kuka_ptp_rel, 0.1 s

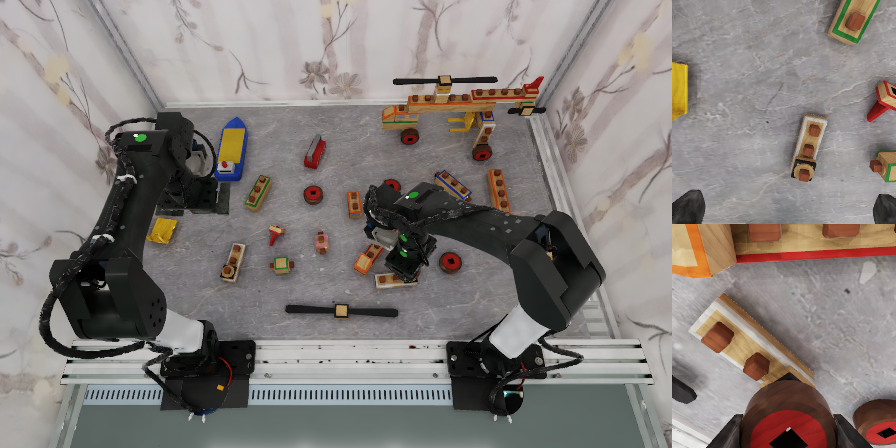R joints 44 95 63 -64 0 -11, 189 -134 61, -9 -8 -99, 80 -60 -2, 51. L joints 0 87 79 -76 0 0, 280 313 169, 11 1 -99, 2 -100 -1, 96. Camera -127 9 879, 47 2 -88, 1 -100 -2

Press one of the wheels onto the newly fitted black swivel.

R: PTP_REL {A1 -0.07, A2 -0.27, A3 -0.38, A4 0.15, A5 0.01, A6 -0.07}
R: GRIP(10.1)
